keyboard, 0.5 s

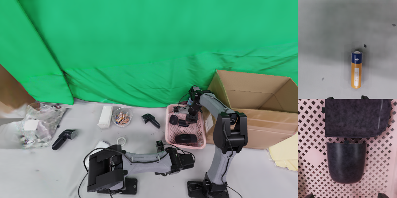R 265 751 438, -10 100 1, 17 1 99, 67. L 75 760 158, -9 98 19, 98 5 21, 29. Camera 817, 1 78 63, 100 -1 0

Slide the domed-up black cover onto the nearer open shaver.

R> a4 f34 w1 x1 L> a2 f30 w6
